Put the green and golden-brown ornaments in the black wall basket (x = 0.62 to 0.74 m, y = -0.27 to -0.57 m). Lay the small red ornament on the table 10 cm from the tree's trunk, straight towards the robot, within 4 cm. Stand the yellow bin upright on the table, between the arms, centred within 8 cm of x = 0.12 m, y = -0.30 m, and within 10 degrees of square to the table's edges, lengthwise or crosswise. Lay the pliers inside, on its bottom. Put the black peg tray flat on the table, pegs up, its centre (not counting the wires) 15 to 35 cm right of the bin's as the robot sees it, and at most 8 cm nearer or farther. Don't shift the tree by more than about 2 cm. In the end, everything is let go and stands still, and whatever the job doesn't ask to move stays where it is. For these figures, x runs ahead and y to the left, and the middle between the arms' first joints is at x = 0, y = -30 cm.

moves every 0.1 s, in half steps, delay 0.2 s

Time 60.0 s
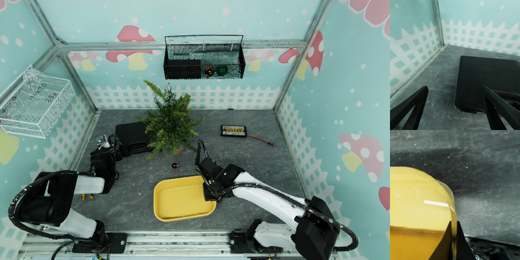C551 R510699320489598515598509515003 L390694380465527590593501536091

R491532510509526497498
R490538512509520497498
R490540512509516497498
R493534517511512497498
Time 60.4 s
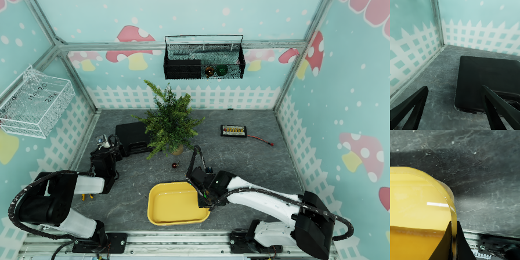C551 R508702317491599514599508506003 L390694380465527590593501536091

R494530519513510498498
R497528522513510498498
R499528523511508497498
R499526523511508497498
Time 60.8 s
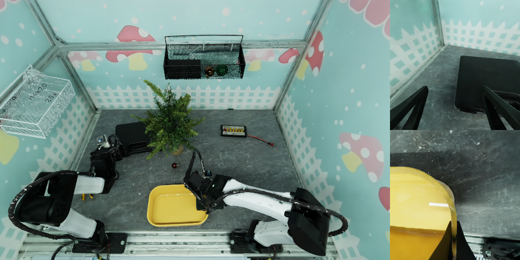C551 R507706316492599515600507504003 L390694380465527590593501536091

R500524521511506497498
R502518521511506499498
R504514520509506497498
R507512519509506497498
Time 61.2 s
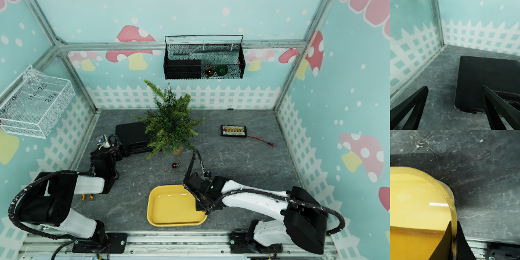C551 R506708316491598515600508504003 L390694380465527590593501536091

R507512519510506495498
R507512519508506494498
R508510515508506494498
R510508509506504495538
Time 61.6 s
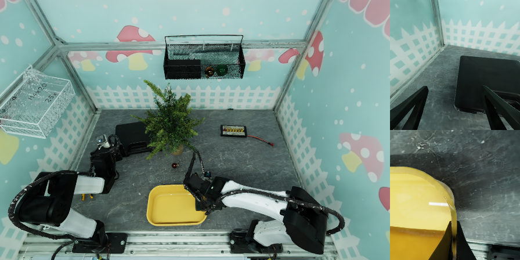C551 R505709317491598517600509503003 L390694380465527590593501536091

R511506504502504494538
R510502501501502496525
R504498499
hold
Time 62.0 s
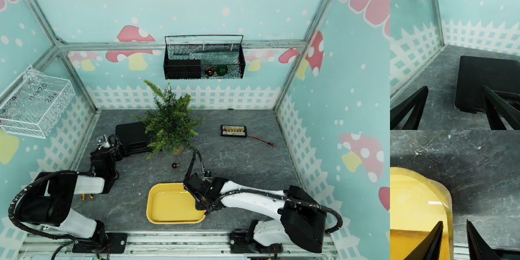C551 R506710319493598520600507502038 L390694380465527590593501536091

hold
hold
hold
hold
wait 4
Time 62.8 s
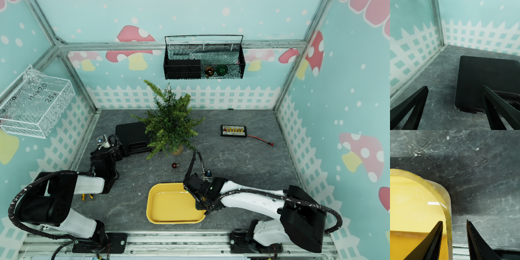C551 R507710319493598520600507502038 L390694380465527590593501536091

hold
hold
R498468499
R498436499
R496404505
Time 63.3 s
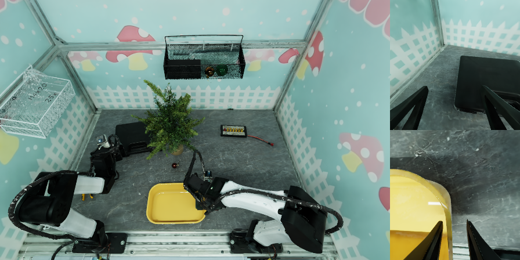C551 R507709318493598520600506502038 L390694380465527590593501536091

R500392508500496500500
R520422529498484493505
R542456548496472486505
R547484550495468484500
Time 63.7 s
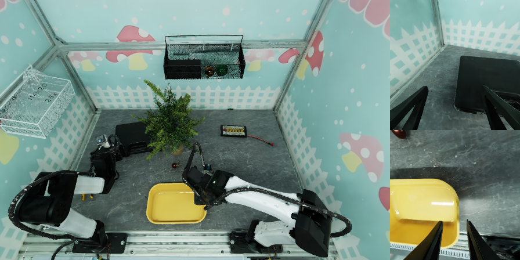C551 R505694321490597523599510503040 L390694380465527590593501536091

R540496554496458484505
R531502562498452487505
R522502563499452489500
R522500572500452492500
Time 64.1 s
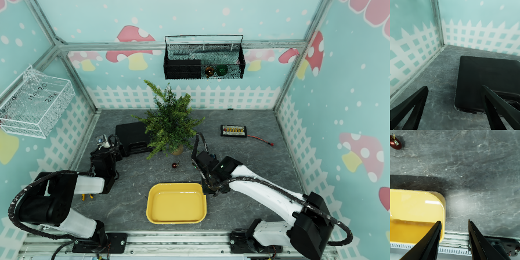C551 R514692330496598519599502513046 L390694380465527590593501536091

R518498577502448492500
R515498574504452495500
R518500579504450495508
R519500581504448495508
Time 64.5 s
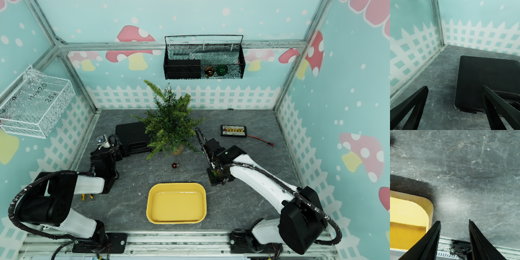C551 R520693339498598517596497528046 L390694380465527590593501536091

R517498581506452495505
R517500582506452495505
R518500585504450495500
R517500581504454495500
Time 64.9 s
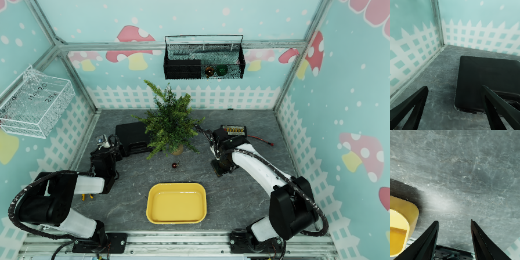C551 R526694351499598517588492547054 L390694380465527590593501536091

R518502585504454495500
R520504584504452495500
R517504581504456495500
R519504583504454495508
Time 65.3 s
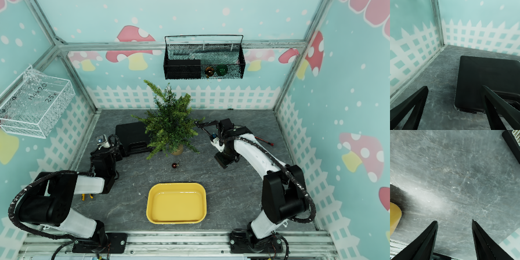C551 R530694363500598518577489563056 L390694380465527590593501536091

R520504584502452494508
R518504579502456494500
R522508580500456494500
R520510577500454494500
